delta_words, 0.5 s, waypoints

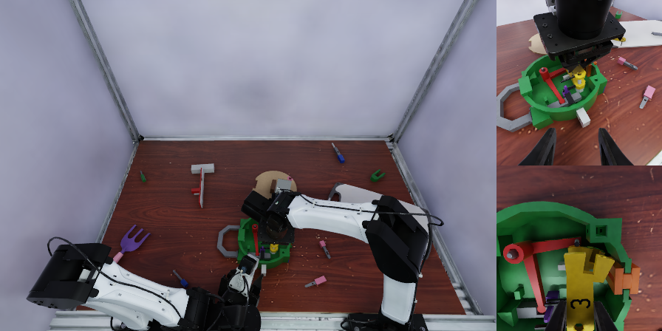R 68 793 395, 3 97 25, 100 -1 -8, 23. L -1 756 268, 46 44 77, 86 0 -51, 43. Camera 862, -1 75 66, 100 2 0

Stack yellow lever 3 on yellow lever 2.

R left 2 down 7 near 2 tipnear 2 ccw 1 close 23 L open 1
